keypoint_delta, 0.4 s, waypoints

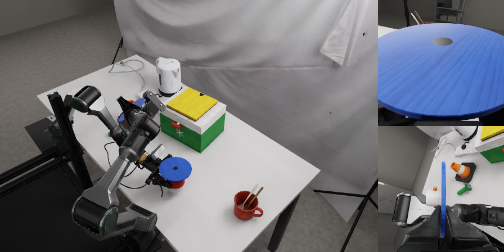R -191 661 788, -33 45 83, 59 78 -19, 5. L -61 950 734, 83 29 -48, -47 -8 -88, 74. Camera 1037, 0 68 74, 100 0 0

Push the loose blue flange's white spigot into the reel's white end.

R500500500503504499497496501 L489450561540451535489517506
